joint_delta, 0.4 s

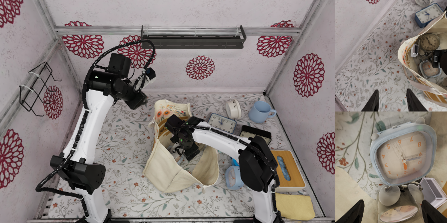R joints 45 117 95 -61 9 -83, 317 -23 81, 22 -2 -98, 77 61 16, 83. L joints -15 106 129 -78 13 34, 402 157 334, 49 -36 -80, -76 -63 -18, 41. Camera -128 62 891, 64 -1 -77, -1 -100 0

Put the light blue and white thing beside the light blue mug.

R474598647397349337509 L500500500500500500501
